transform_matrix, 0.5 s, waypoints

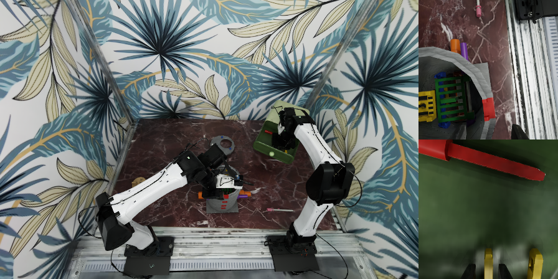R 406 -301 174, 22 -6 -97, -19 -98 2, 19. L 153 7 229, -8 -47 -88, -99 10 4, 39. Camera -99 68 890, 61 -2 -79, -1 -100 2
right matrix: 0.958 -0.189 0.215 0.406 -0.180 -0.982 -0.058 -0.301 0.222 0.016 -0.975 0.174; gripper: 0.019
left matrix: -0.074 -0.994 -0.083 0.153 -0.876 0.105 -0.471 0.007 0.476 0.037 -0.878 0.229; gripper: 0.039

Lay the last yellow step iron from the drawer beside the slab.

right matrix: 0.958 -0.191 0.214 0.406 -0.184 -0.982 -0.051 -0.301 0.220 0.010 -0.975 0.173; gripper: 0.000
left matrix: -0.074 -0.994 -0.083 0.153 -0.876 0.105 -0.471 0.007 0.477 0.038 -0.878 0.229; gripper: 0.040
